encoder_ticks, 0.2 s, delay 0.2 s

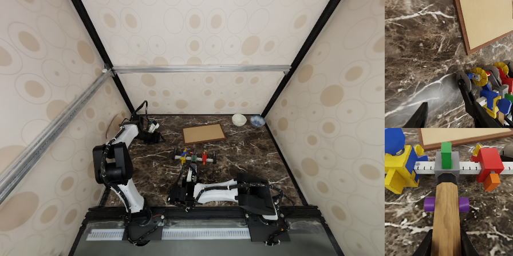R joints 81 120 77 -40 53 83, 194 61 57, 79 -6 -61, -9 -100 -2, 28. L joints 8 108 82 -54 35 11, 394 266 118, 22 -54 -81, -16 -84 52, 56. Camera -55 64 799, 63 -1 -77, -1 -100 0
2971,3414,2921,1598,2650,2989,28,2142,3274,2977,1433,2444,2176,56

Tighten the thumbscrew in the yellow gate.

2971,3414,2921,1598,2650,2989,0,2145,3281,2973,1441,2451,2182,56
